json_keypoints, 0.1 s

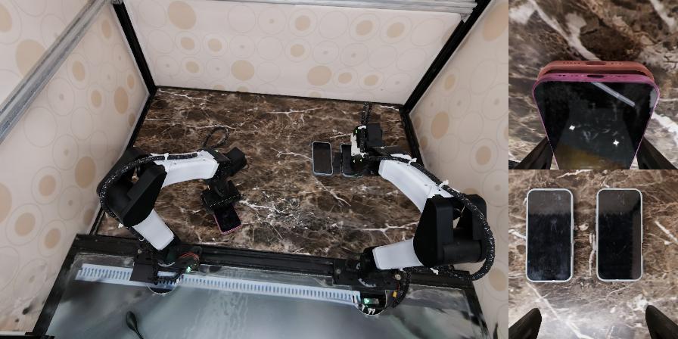R 331 -257 101, 48 0 -88, 1 -100 1, 94. L 170 160 27, -10 -3 -99, 51 -86 -2, 71. Camera -194 33 858, 53 4 -84, 9 -100 2
{"right": {"points": [273.7, -256.9, 206.1, 330.4, -200.4, 100.1, 331.4, -314.3, 101.1]}, "left": {"points": [182.3, 163.6, 146.7, 193.5, 120.7, 26.3, 147.3, 199.1, 28.4]}}

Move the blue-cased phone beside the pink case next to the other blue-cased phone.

{"right": {"points": [275.2, -256.7, 206.8, 332.3, -199.3, 101.4, 333.4, -313.8, 101.8]}, "left": {"points": [183.1, 164.7, 143.0, 190.9, 127.3, 22.7, 150.9, 194.9, 24.7]}}
